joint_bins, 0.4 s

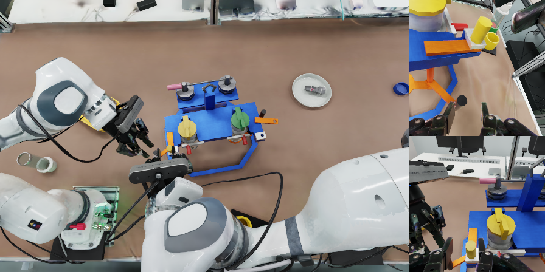R joints 73 20 26 -97 -69 103 114, 144 149 348, 82 15 -55, 17 -99 -2, 36. L joints -25 -33 -6 -161 -49 112 91, 178 236 248, -40 -52 -75, -92 21 34, 36. Camera -14 30 934, 33 2 -94, 0 -100 -2

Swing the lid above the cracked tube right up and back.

120 105 128 107 134 141 120 108 128 128 128 128 128 128 127 108
